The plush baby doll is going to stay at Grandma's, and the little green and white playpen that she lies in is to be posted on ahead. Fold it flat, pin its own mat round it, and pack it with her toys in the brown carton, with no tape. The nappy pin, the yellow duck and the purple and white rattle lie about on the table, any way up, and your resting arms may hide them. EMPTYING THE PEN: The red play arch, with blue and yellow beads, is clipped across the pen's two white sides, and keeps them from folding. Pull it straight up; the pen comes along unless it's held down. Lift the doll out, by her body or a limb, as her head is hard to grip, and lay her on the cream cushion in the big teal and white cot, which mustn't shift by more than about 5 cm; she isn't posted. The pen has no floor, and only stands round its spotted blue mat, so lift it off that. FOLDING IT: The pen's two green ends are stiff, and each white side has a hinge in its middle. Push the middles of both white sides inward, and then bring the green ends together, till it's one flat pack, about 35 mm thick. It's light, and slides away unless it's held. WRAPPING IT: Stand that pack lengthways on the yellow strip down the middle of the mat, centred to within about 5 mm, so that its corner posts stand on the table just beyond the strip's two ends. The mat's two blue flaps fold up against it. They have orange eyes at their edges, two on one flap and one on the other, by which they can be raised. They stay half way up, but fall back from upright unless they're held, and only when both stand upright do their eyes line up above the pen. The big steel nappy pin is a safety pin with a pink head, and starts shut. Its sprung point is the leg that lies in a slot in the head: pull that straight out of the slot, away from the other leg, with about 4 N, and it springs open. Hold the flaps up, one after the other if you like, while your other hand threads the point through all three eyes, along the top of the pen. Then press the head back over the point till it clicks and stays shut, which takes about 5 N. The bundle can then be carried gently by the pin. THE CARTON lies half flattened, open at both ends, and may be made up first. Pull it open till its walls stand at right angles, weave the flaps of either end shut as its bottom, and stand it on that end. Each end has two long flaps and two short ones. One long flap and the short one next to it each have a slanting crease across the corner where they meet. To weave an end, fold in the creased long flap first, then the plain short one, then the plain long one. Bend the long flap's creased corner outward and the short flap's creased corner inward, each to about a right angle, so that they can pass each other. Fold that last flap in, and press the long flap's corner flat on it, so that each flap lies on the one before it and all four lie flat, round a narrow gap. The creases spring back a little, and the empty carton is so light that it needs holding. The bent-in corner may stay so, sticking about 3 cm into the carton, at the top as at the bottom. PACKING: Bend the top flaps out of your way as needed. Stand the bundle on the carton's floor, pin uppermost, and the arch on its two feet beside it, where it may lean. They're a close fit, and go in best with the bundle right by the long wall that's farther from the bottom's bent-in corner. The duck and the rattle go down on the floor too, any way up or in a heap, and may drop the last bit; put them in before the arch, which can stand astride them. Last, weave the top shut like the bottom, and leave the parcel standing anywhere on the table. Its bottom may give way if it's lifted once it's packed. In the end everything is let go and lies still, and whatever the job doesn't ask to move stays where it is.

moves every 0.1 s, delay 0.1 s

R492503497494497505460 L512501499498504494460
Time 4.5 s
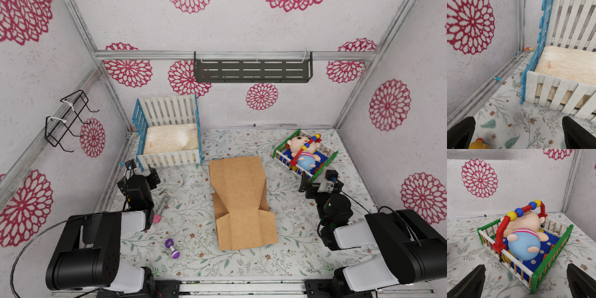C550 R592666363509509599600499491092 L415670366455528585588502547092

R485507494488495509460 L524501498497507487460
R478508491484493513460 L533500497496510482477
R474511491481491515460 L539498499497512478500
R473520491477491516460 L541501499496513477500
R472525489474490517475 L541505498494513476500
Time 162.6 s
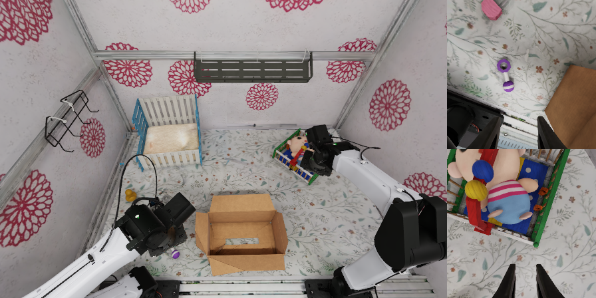C550 R591667370525587543588498452024 L461667301496598520587494548040

R523517510503519498500 L489527497483492494500
R521514509503516498500 L493522497486495494500
R518510507503514498500 L499518495490500494500
R516506507503512498500 L503515493493503495500
R514505506503510498500 L504513492495504496500
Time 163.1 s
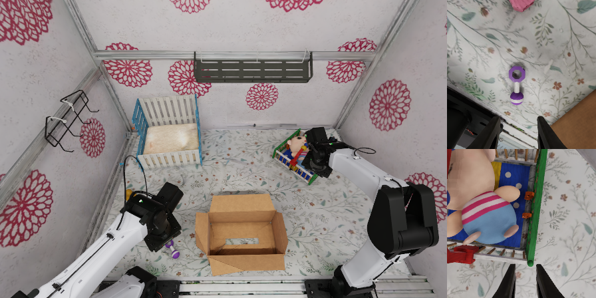C550 R597673373532586538578498438024 L455677304495600504577501564040

R512504506502509498500 L503511492495504496500
R512502506502508498500 L502510492495504496500
R511502505502507498500 L502509491495504496500
R511500506502507498500 L503509491495504497500
R511499507503507498500 L503509491495504497500
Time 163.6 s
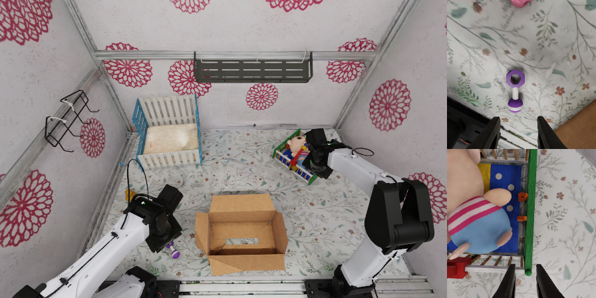C550 R600676373535587536573499432024 L455682304497600504576500565040

R509498507502506497500 L503506491495504497500
R508497506502504497500 L502503490495504497500
R507496506502503497500 L502500490495504497500
R507495504502503498500 L502500489495504497500
R507495504502503498500 L502500489494504497500
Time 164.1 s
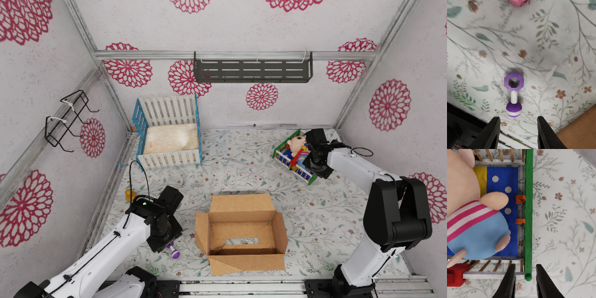C550 R600677374536586535571499429024 L455684304497600504576499565040

R506496504502503498500 L502500488494504498500
R506496504502503497500 L502500488494504498500
R506496504502502497500 L502500488495504498500
R506496504502502497500 L502499488495504498500
R506496504502502498500 L502500488495505498500
R506496504502502498500 L502500488495504498500
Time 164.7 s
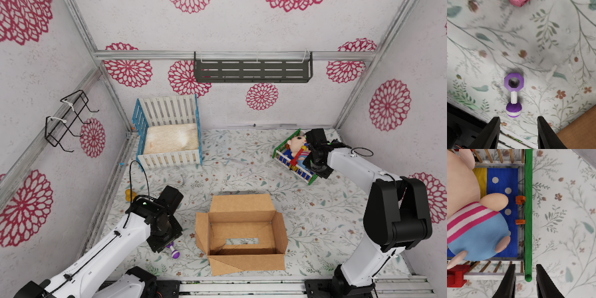C550 R601677374536586535570499429024 L455684304497600504576500565040

R506496503501502498500 L502500489495504498500
R506496503501502498500 L502499489495504498500
R506496503501502497500 L501499488494504498500
R506496503501502498500 L501499488494504498500
R506496503501502498500 L502499488494504498500
R506496503501502498500 L502499488495504497500
R506496503501502498500 L502499489495504497500
R506496503501502498500 L502499488495505497500
R505497503501502498500 L502499488495504498500
R504498502 L502499488495504498500
R502500500 L502499488495504498500
L502499488495504498500
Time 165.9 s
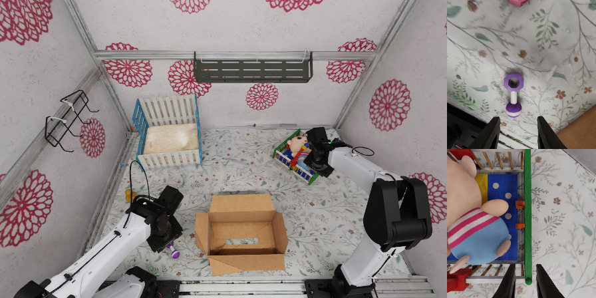C550 R602676375538585536570500428024 L455684304497600504576500565040

L502499488495504498500
L502499490495504498500
L501499490495504498500
L501499490496504498500
L501499490496504498500
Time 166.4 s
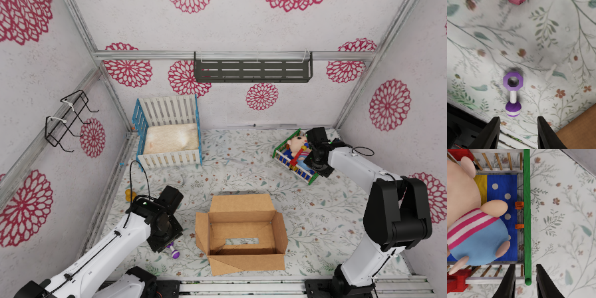C550 R602676375538585536569499428024 L455684304498600504576499564040

L501499490496503498500
L501499490496503498500
L501499490496503498500
R503508503 L501509490496503498500
R507516506 L501519490496504499500
R507515506 L501517492497503499500
R507516507 L502517497498503498500
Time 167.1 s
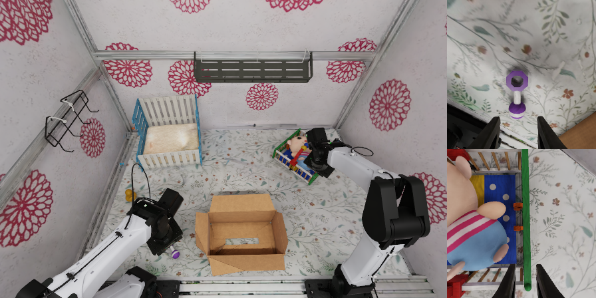C550 R603678376539585535568499427024 L455688302498600500577501564040

R505516506 L503516501500502498500
R505518505 L503519500499502498500
R503516502 L503513500
R502515501 L504510501500502498500
R501513502 L504509501500502498500
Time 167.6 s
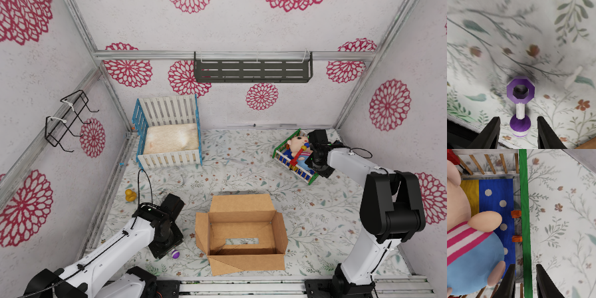C550 R606682378540585535567499426024 L455694301498600500577502563040

R501514501 L503510499
R502515500499498500500 L502510498
R502516500 L502510498
R501515501 L502510498
R501513500 L502508498499503499500
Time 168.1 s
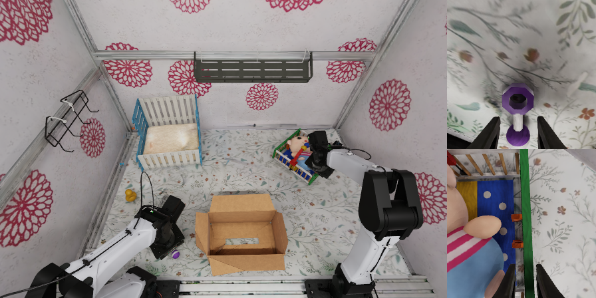C550 R607684379540584536567499426024 L455697302498600500577501563040

R500510498 L502504499
R499508497 L502502499
R499507497 L502501498
R499507497 L502501497498502499500
R499508497 L501501496498502499500
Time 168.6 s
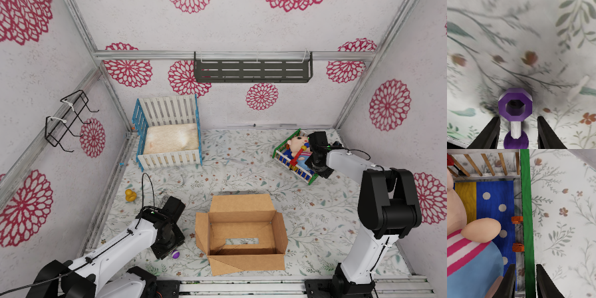C550 R608686380540584536567500426024 L455699302499600501578500563040

R499507497 L501501496498502499500
R499507496 L501501496498502499500
R499508496 L501501496498502499500
R499508496 L501501496498502499500
R498508496 L501501496498502499500
R498507497 L501501496498502499500
R498507496 L501501496
R498507496 L501500497
R498507496
R498507496
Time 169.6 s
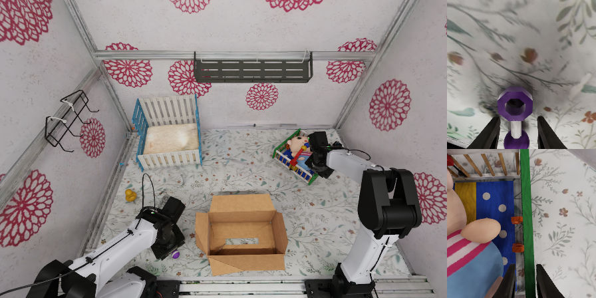C550 R608686380541584536567500426024 L455699302500600500579500562040

R498507496
R498506497
R498503500
R498501501
R498501501
